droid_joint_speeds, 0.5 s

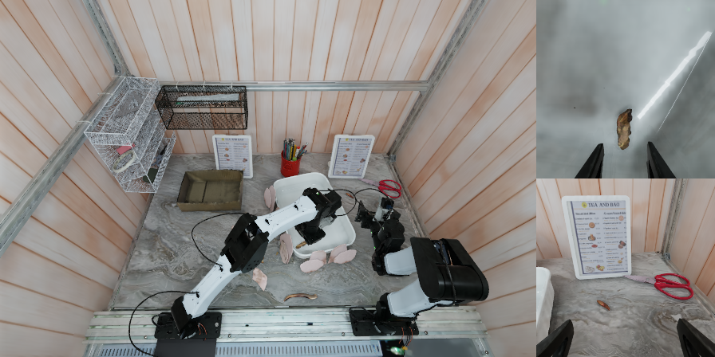R joints -4 90 11 71 5 1, 363 -344 120, 98 -16 -14, -16 -99 -1, 94. L joints -55 141 129 -78 0 4, 268 -89 47, -1 1 -100, -87 -49 0, 38. Camera -110 52 879, 63 0 -78, -1 -100 -1

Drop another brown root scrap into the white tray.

[0.00, 0.00, 0.00, 0.00, 0.00, 0.00, 0.00, -0.01, 0.00, 0.01, -0.01, 0.00, -0.01, 0.58]
